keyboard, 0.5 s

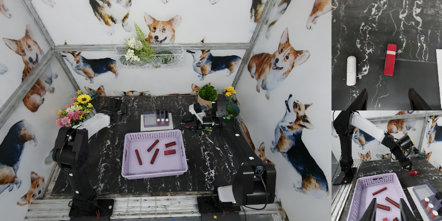R 73 598 417, -99 16 5, 6 5 100, 32. L -292 802 598, -9 81 57, 99 2 11, 58. Camera 889, 0 77 64, 100 0 0

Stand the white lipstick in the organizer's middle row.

R> x1 L> a45 f7 s5 k2 q2 l1
